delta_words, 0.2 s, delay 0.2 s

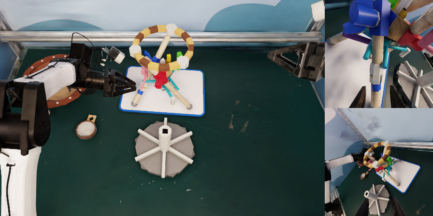R 248 357 368, -74 36 57, 67 49 56, 31. L -96 623 492, 96 27 3, 16 -49 -85, 37. Camera 703, 1 84 54, 100 -1 0

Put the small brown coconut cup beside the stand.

R right 0 open 1 L left 17 up 10 away 4 tipaway 3 cw 1 tipright 2 open 1
